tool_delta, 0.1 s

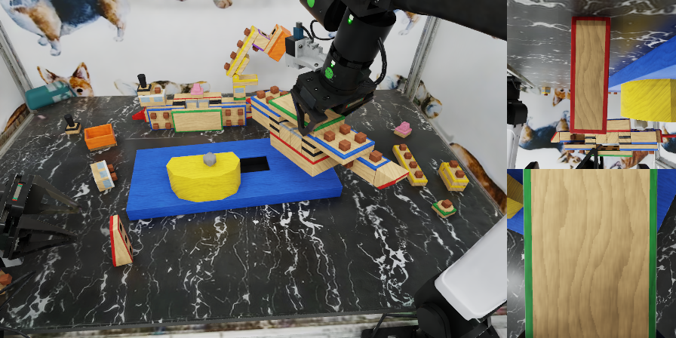R 109 297 446, -15 95 26, 84 -2 54, 64. L -279 391 313, 80 55 24, -29 1 96, 56. Camera 505, 0 67 74, 100 0 0

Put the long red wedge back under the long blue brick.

R500500500500500500460 L500500502501500500501
